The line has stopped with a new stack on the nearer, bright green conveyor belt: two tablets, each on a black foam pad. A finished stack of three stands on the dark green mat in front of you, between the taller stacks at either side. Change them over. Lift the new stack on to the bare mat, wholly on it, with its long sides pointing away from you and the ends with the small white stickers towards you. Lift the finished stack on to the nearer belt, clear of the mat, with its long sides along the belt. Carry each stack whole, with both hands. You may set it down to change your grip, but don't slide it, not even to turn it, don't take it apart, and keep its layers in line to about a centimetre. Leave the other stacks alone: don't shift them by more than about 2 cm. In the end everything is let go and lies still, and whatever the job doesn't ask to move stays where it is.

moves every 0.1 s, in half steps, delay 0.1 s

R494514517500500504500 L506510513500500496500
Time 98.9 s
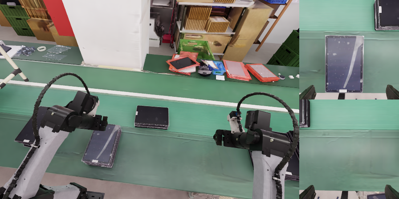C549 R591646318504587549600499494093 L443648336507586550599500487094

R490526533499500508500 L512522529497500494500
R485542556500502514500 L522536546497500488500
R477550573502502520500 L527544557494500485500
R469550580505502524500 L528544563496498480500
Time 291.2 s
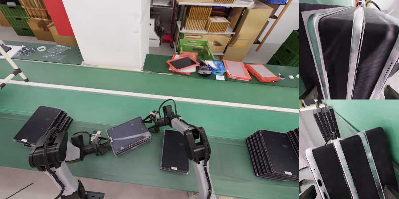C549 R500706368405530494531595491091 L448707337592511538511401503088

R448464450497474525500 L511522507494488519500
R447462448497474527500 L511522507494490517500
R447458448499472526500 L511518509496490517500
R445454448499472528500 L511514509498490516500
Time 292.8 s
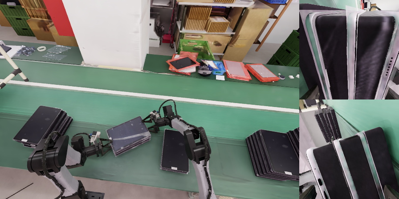C549 R500706369404529494529595490091 L449708337587517545519402500084

R445444446502470530500 L509496509507500505495
R443442446500470532500 L511498507506502503495
R443438444500468532500 L513490505506504503491
R443432442500468532500 L515482504506506501493
R444426438500466530500 L515474504510506503495
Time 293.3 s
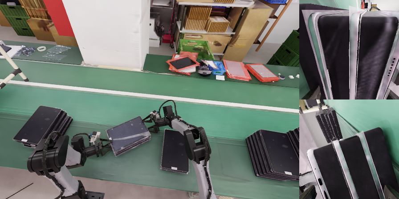C549 R499706369404528495528595488091 L449708336587518546520402501080

R446424434497466529500 L515468506512508503495
R445418432495466529500 L515462510515508504494
R446412434497466529500 L514456512517508504494
R446406434500466530500 L514450516521508504500
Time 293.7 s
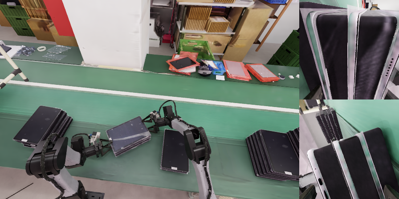C549 R499706369404528495528595487091 L449708336587519545519402503075

R446400436500466530500 L513446523523508505500
R446396436502466530500 L511448525525506507500
R446394438502466530500 L509448527527506507500
R446392438502468530500 L510450529529506507500
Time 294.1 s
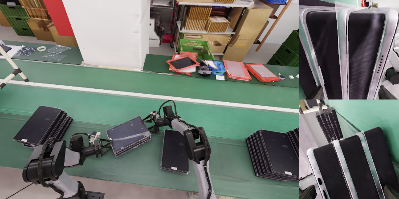C549 R499706368404527494528595486091 L450704335589517543518402503073

R447392442504468530500 L508460529525502509500
R454396451508472529500 L499476528517496510500
R463396460511474527500 L497486529514494512500
R466398466513476527500 L497490529514494512500
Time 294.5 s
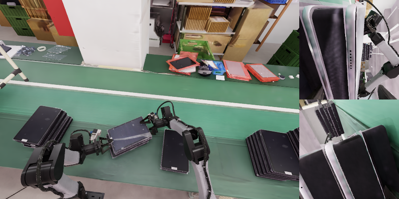C549 R496705365404525489527595482091 L451700335591514540517401497072

R468398468513476527500 L497490529514492512500
R466396472516478528500 L497490529513492510500
R467396474516478528500 L497490529513492510500
R467396474515480526500 L497490529513492510500
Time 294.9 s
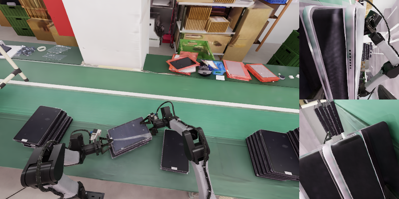C549 R497705364404525488527595482091 L451700335591514540517401497072

R467398474515480526500 L497490529514492512500
R467398476517480526500 L497490529511492511500
R474418483522488519500 L499492522505490505500
R481436490527494511500 L502494518498488500500
R491456495536494512500 L502504516498488502500
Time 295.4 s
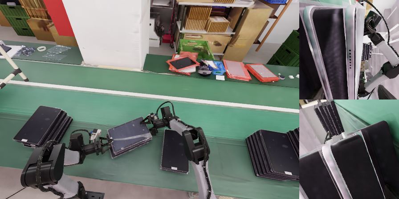C549 R497705363404525488526595482091 L451700335590513540516401498072

R500476504542494513500 L500516514499490506500
R507494511546494513500 L492524517499488510506
R514512518550496510500 L486532516497486510506
R514520518551496508500 L473538513493484513507
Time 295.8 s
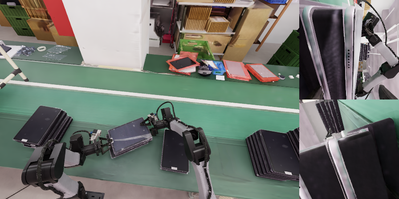C549 R497705362404523487524597491091 L451699334591511540514401497076

R515526520551496508500 L459544511488482514500
R513526523543500505500 L449548508482480514506
R513526527536504502500 L440550505480478517505
R512526529530506500500 L447554498480480517505
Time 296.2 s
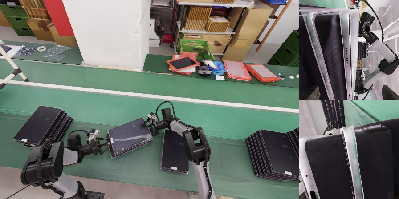C549 R497705361403520485520598504091 L446699334591508540512401492085

R512526531526506499500 L457560491478484517500
R512526531524508499500 L472566485476488517500
R510526531524508497500 L482570486472490517500
R510526531524508497500 L492568485472490517500
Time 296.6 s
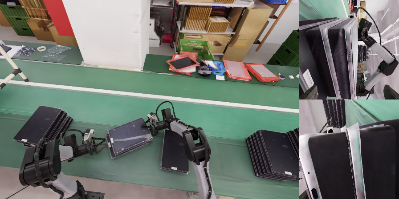C549 R498705361403519485519598506091 L441700335590507543512401490087

R510526531522508497500 L495564489472492517500
R510526533522508497500 L495558493474490517500
R510526531522508497500 L493558493472490517500
R506522530524508497500 L493556493472490517500
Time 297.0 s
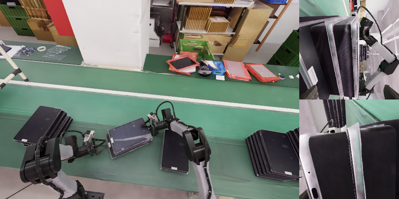C549 R498705360403519485519598506091 L441701334590507543512401490087

R501518528526508497500 L493554493472490517500
R499514526526508499500 L493554493472490517500
R497514527526508499500 L493554495472490517500
R497514527524508497500 L492550497476490517500
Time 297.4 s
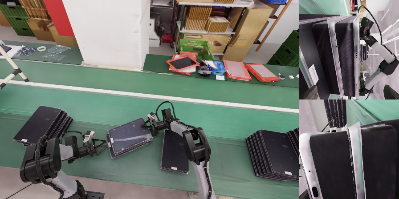C549 R498705360403518485517598507091 L441702333590508543512401494087

R497512527524508495500 L492544499482492518500
R497514527524508495500 L492534503486494516500
R497514527524508495500 L495526505492496515500
R497514527524508495500 L499518508495496513500
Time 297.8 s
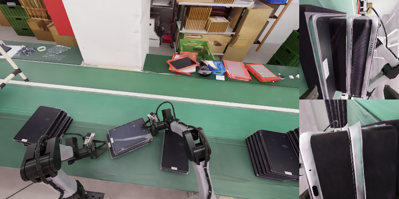C549 R498705360403518485517598507091 L441706333589515544516401502087

R497514527524508495500 L505512509499498508500
R497514527524508495500 L507504509
R497514527524508495500 L505498509
R497514527524508495500 L503496510504500503500
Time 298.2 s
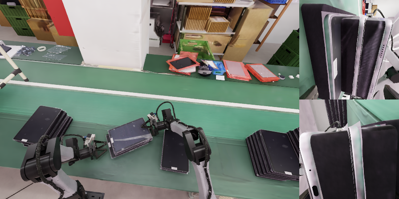C549 R498705360403518485517598507091 L441708333587519545519402505087

R497514527524508495500 L503496508504500503500
R497512527524508495500 L503496506
R497514527524508495500 L503494506506502501500
R497514527524508495500 L502494504506502501500
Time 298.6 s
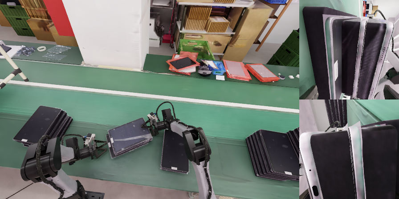C549 R498705360403518485517598507091 L441709334587519545519402505087

R497514527524508495500 L502494504
R497512527524508495500 L500494502
R497512527524508495500 L500496500
R497514527524508495500 L500496500
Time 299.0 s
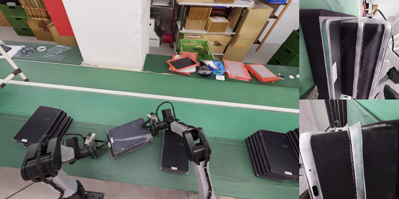C549 R498705360403518485517598507091 L442708334587519545520402504087

R497514527524508495500 L500496500
R497514527524508495500
R497514527524508495500
R497514527524508495500
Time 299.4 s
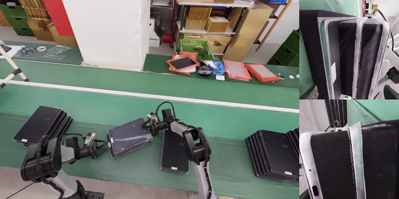C549 R498705360403518485517598507091 L442708334587519545520402503087

R497514527524508495500
R518514536521514489500
R538516548520520485500
R549520555525524477500
R562522563530530466500
R564522561532532462500
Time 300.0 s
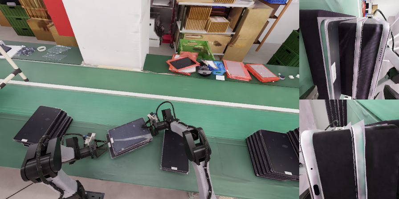C549 R498705360403519485518598510091 L442708334587519545520402503087

R563520557531532458500
R571520556529532458500
R577520553529532456500
R579508553527526460500
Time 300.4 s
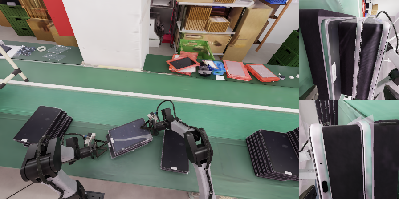C549 R499706360406533491532593517091 L442708334587519545520402503087

R581502553526520465500
R579492551523518473500 L502498502
R573484552520516479500 L502498504500504500500
R565486551520516481500 L502498504
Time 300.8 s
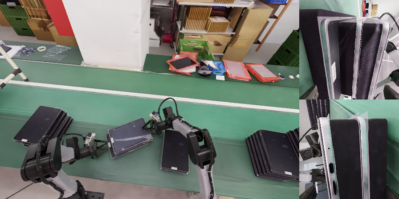C549 R502705359409540493539590519091 L442708334587519545520402503087

R554482550519514488500 L505498505
R546478547517512494500 L506502503
R544474547518512498500 L506502503
R542474547518512498500 L502502504
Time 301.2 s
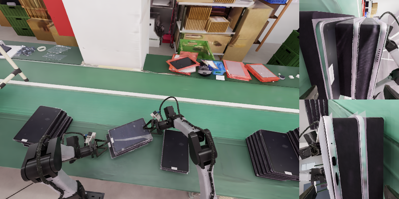C549 R504704359409542493540590519091 L442707335588519544520402502087

R538474546516508500500 L502502504
R535488542514506500500 L502502504
R535500538510506501500 L504502503
R537518536510508497500 L504504503
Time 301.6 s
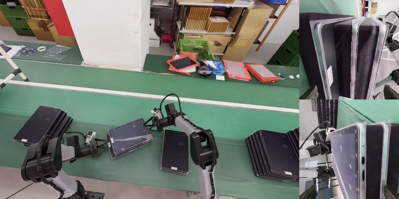C549 R504695360407535492532592523091 L442707335588519544520402501087

R539528538507510493500 L502504502
R539534538509512491500 L502506500
R539534540507512489500 L502506500
R539536540507512489500 L502506500
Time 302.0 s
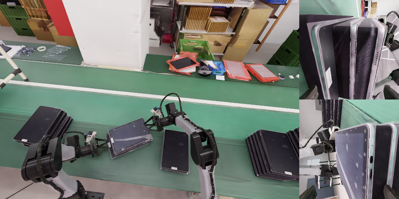C549 R504694360406533491530592523091 L443707336588518544520402501087

R539536540509512489500 L502506500
R532540534507512487500 L500506500
R530544529503512488500 L500506500
R519542520503508488500 L500506498
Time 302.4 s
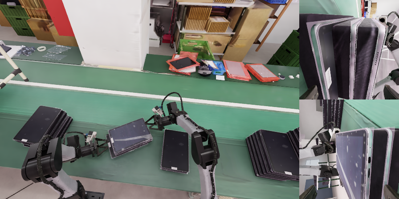C549 R506694362406533494531592525091 L443707336588518544520402501087

R507534511501504490500 L500506498
R500522504501502492500 L500506498
R500508502 L498504500
L498504500
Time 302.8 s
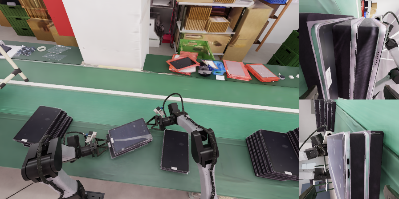C549 R508699364407538497536590525091 L443707335588518544519402502087

R500494500
R498494498
R500494498
R500494498
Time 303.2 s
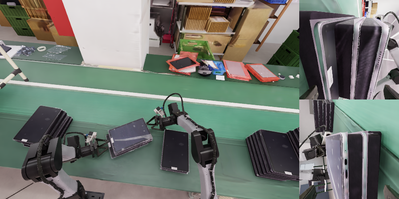C549 R508699365408539497537590525091 L443708335588519544520402503087

R500494498
R500494498
R500494498
R500494498
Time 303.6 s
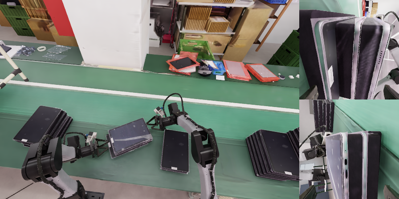C549 R508699365408539497537590525091 L443708335588519544520402503087

R500494498
R500494498
R500494498
R500494498
R500494498
R500494498
R500494498
R500494498
R500494498
R500496498
R500496498
R500496498
R500496500
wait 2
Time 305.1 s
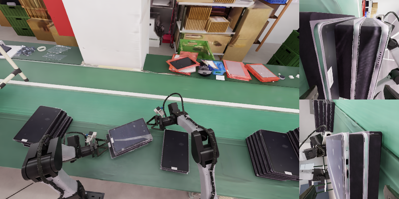C549 R508699365408538497536590525091 L443707335588519544520402502087

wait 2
L504498502
L506498501
L506498503
L508500501
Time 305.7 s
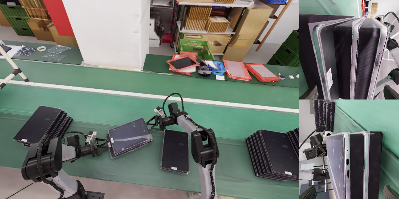C549 R508699365408538497536590525091 L443707336588519544520402502087

L510502499
L512502499
L512502501
L500500500
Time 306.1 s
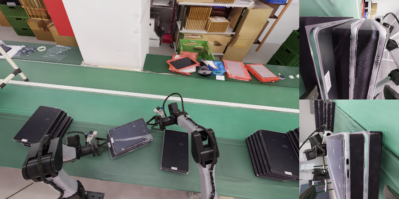C549 R508699365408538497536590525091 L444707337588518545519402503087

hold
L500500498
hold
hold
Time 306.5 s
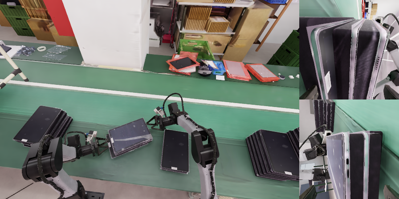C549 R508699365408538497536590525090 L443707337588519544520402503087

hold
hold
hold
hold
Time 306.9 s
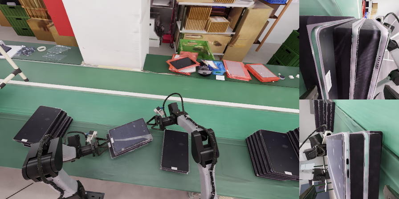C549 R508699365408538497536590525090 L444707336588519544520402503087

hold
L506490501504502498500
L510480501507506495500
L514462500515510490500
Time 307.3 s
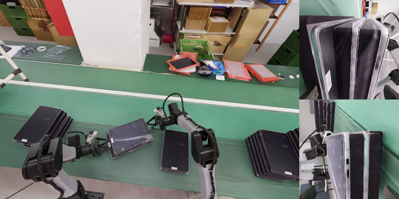C549 R508699365408538497536590525090 L444707337588519544520402503087

L518446496520514485500
L519436494524518483500
L521426491528522481500
L523420489528524479500
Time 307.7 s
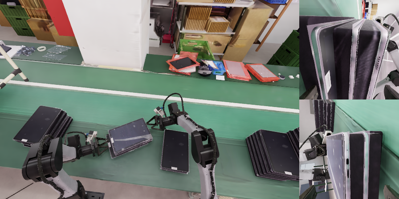C549 R508699365408538497536590525090 L444707337588519544519402504088

L525414487527526477500
L525412487529526476500
L523412489529526476500
L523414489529526476500
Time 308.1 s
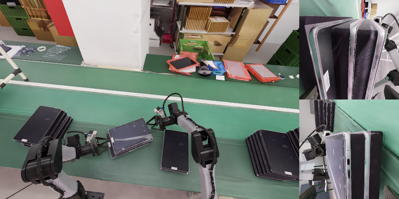C549 R508699365408538497536590525090 L444705337588518544519402503088

L523416489527526477500
L523416489530526478500
L523418489530526478500
L523420489530526478500
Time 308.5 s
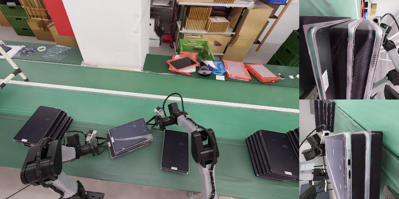C549 R508699365408538497536590525090 L444704337588518544519402502089

L521428489526524479500
L513452490518516486500
L503478492509506493500
L502494496
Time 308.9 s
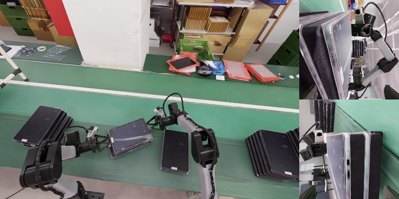C549 R508699365408538497536590525090 L446695336593504536509401488089

hold
L500506496
L500508498494498501500
L500506500
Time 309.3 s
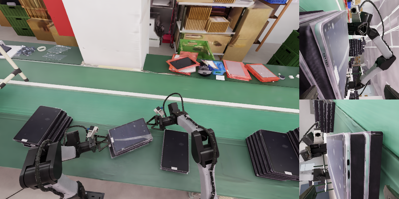C549 R508699365408538497536590525090 L446694335594502534507401487089

L498506502
L498506502
L498506502
L498504502
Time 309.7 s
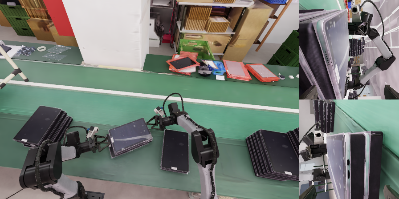C549 R508699365408538497536590525090 L446694335594503534507401488089

L498502504
L498502504
L499500506
L498500504
